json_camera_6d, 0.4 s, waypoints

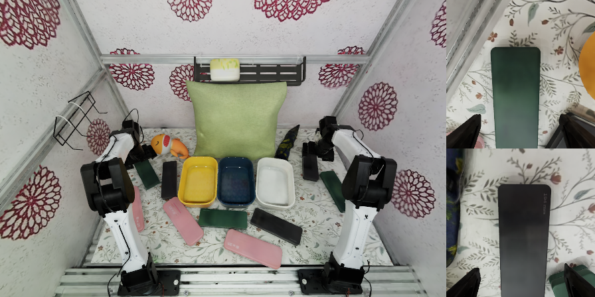R 439 39 910, 7 42 91, 98 16 -15, 86. L -385 64 891, -15 45 88, 83 -43 36, 86. Camera 793, 0 -64 -77
{"right": {"position": [0.439, 0.039, 0.910], "rotation": [0.211, -0.894, 0.396, 0.975, 0.164, -0.148], "gripper": 0.086}, "left": {"position": [-0.385, 0.064, 0.891], "rotation": [-0.544, -0.782, 0.303, 0.825, -0.434, 0.362], "gripper": 0.086}}

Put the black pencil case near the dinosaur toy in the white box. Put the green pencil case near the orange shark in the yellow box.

{"right": {"position": [0.437, 0.045, 0.910], "rotation": [0.221, -0.880, 0.421, 0.974, 0.174, -0.147], "gripper": 0.086}, "left": {"position": [-0.386, 0.073, 0.890], "rotation": [-0.556, -0.762, 0.331, 0.819, -0.434, 0.376], "gripper": 0.086}}
